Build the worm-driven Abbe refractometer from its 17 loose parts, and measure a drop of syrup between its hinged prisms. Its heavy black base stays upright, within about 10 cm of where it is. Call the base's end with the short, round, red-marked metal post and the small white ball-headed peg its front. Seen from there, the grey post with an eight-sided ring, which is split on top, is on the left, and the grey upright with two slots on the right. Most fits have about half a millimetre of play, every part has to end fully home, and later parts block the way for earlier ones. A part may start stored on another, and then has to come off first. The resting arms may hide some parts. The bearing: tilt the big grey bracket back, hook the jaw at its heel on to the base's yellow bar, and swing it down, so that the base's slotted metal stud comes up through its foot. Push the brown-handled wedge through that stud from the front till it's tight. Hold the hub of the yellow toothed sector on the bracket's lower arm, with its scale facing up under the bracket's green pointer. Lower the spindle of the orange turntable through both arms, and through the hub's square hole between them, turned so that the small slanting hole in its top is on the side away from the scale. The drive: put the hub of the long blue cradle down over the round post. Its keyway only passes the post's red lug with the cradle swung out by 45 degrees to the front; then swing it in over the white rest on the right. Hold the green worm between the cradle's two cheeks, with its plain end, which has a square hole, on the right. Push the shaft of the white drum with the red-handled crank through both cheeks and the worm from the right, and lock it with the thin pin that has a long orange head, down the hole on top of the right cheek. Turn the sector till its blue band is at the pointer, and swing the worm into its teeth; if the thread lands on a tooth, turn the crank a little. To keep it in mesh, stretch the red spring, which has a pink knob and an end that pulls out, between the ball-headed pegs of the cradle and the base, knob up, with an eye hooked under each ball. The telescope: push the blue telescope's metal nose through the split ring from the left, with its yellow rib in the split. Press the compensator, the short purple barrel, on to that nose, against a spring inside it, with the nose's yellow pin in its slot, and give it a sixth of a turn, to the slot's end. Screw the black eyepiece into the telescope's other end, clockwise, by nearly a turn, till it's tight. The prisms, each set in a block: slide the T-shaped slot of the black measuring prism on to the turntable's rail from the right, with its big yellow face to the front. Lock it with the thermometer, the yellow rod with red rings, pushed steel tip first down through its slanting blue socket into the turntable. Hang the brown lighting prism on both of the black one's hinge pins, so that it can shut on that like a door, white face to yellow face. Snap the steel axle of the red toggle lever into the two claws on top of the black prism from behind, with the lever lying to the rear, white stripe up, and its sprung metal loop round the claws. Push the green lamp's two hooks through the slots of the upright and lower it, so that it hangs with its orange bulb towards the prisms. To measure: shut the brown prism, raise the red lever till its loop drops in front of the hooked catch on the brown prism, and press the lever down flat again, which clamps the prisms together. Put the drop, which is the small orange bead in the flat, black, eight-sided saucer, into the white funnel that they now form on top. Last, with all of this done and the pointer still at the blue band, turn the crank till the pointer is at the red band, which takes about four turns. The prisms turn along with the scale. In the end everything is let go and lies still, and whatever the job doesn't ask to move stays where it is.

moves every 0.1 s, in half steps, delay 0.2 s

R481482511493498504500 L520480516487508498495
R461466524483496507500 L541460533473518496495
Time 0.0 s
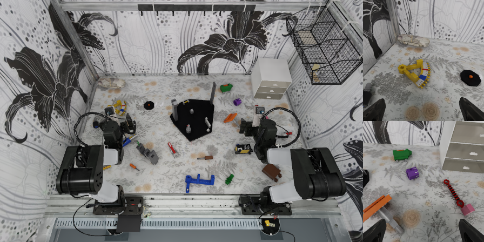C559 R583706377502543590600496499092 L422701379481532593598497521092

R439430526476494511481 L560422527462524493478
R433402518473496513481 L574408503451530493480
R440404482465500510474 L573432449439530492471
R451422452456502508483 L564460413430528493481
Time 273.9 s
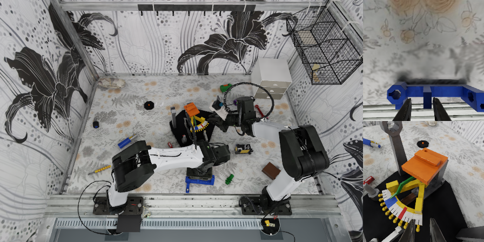C559 R531702375422551537544500590021 L515717310497600497599503490026

L512522500
L510518501
L512512500
L510508501
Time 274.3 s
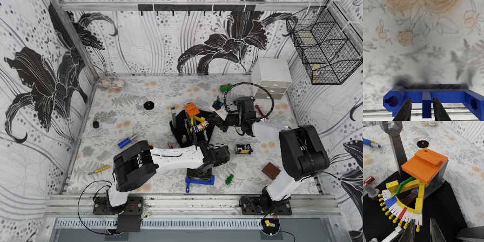C559 R531702375422551537544500590021 L515719310497600497599503490026

L510508501
L509508500
L507508501
L507508501
L507508501
L507506501
L507506501
L507506501
L507506501
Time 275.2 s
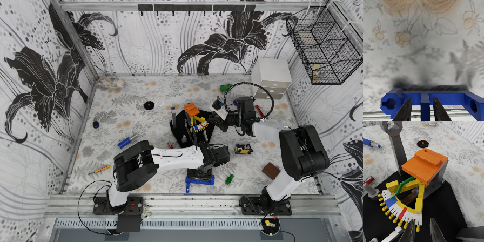C559 R531702375422551537544500590021 L516720310498600497599502490026

L506506499
L507504501
L506504499
L505504502
L505504502
L505504502
L505504502
L507504501
L504504500
L504502500
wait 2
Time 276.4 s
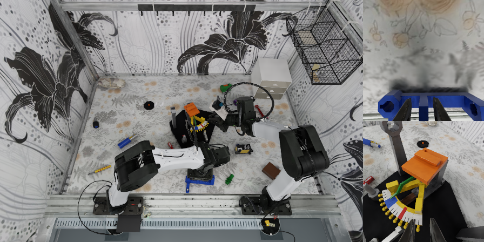C559 R531702375422551537544500590021 L516720310498600497599502490026

L502500499500500500474
L502500499498500501474
L502500499498500501491
L502500499500500500491
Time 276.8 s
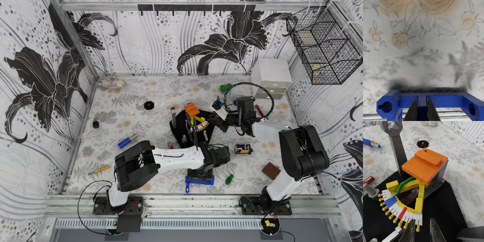C559 R531702375422551537544500590021 L516720310498600497599502490009

L502500499498500501491
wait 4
R513476500503500501500 L503472501
R530452500504498503500 L502446504
R541412508497496511500 L503412521505506493491
R539382513488490520500 L502388538509512488490
R531402506464488526500 L496386568521524480490
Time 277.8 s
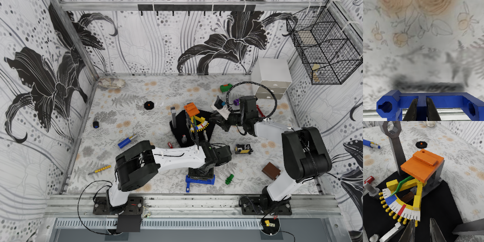C559 R535697376422549539545500589021 L518716310497600497599503490009

R526442486438488529500 L494384597530532472491
R520498462416490530500 L489396613541540471490
R517536452400492529500 L491404621546544472491
R514552447394496531500 L494414619553546476490
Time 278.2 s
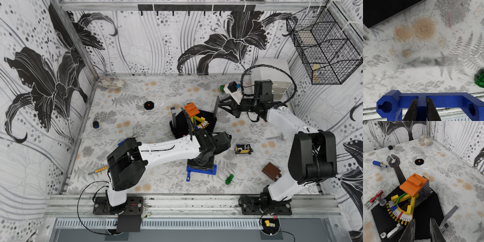C559 R542680381415543531542517589021 L516703322507600506598495480009

R513544449394500531500 L491422614555544479491
R513534452398504530500 L488430604553538485490
R510528456401506531500 L487434598552534487491
R508530457401510531500 L492450586549530489491
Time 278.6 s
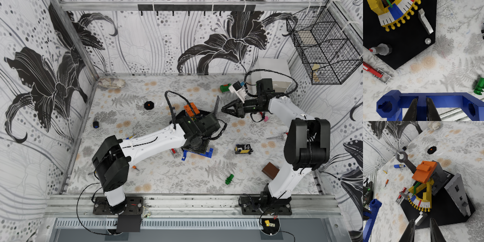C559 R545687376410542511537560571021 L513695338517596524592493462009

R505528459400512529500 L493468575544526490490
R496528459410510526500 L499484553535518490491
R488526461419508523500 L506490540528512489490
R482520467442506518500 L514484529522508486490
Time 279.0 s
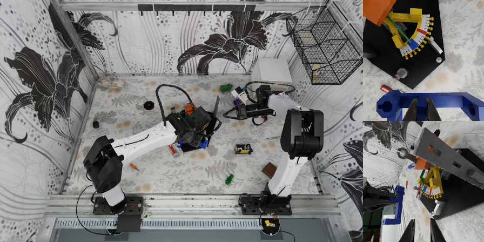C559 R547693371406534500532587537021 L509696348520592535587500451009

R480514472459504513500 L515480524519506485490
R486510478471504509500 L514472522517504486491
R487508484479502507500 L511466521516504487491
R488502491485500506500 L511462519516502487491
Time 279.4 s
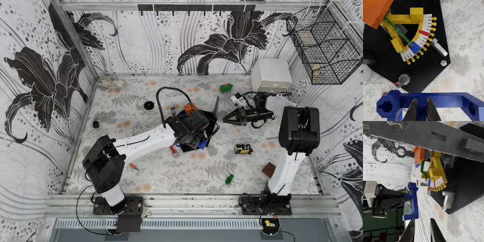C559 R546696368404529497528594519021 L510699349521590537586501448009

R491500491488500507500 L510464518514502488490
R490500490489500506500 L508464519514502488490
R490500490489500506500 L507464517514502488491
R490502490489500504500 L507466517514502488491
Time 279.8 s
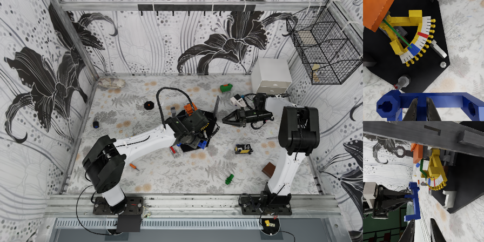C559 R546696368404528497527595517021 L510699349522590538585501448009

R491500491489498504500 L506466515512502489491
R491498491489498506500 L506464515512500489491
R493498490491498505500 L507462517512500489490
R493498490491498505500 L507462517512500489490
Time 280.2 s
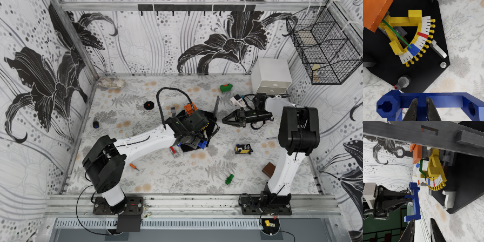C559 R546696368404528497527595516021 L510699349522590538585501448009

R493498490491498505500 L507462517512500489490
R493498490491498505500 L507462517512500489491
R500500500500500500500 L500500500500500500490
L500500500
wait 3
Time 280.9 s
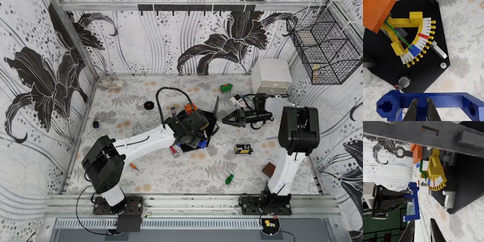C559 R546696368404528497527595517021 L510699349522590538585501448009

L500500500
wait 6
R498500496496500502500
R493498490490498503500
R492498489489498504500
R491498491491498505500
R493500495493500504500
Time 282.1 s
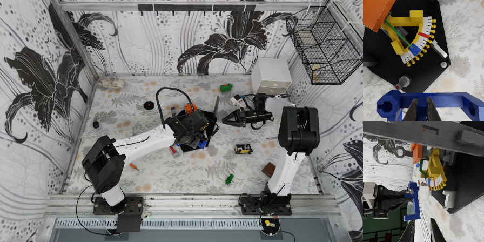C559 R546696367404528497527595515021 L510699349522590538585501448009

R495500498
R495502498
R495502498
R495502498
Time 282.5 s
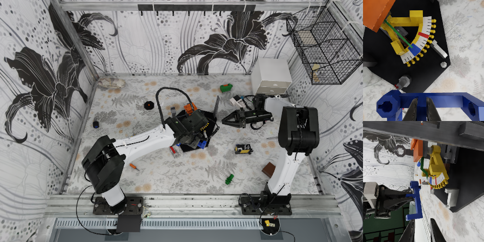C559 R545696367404527496527595513021 L510699349522590538585501448009

R495502498
R495502498
R497502499
hold
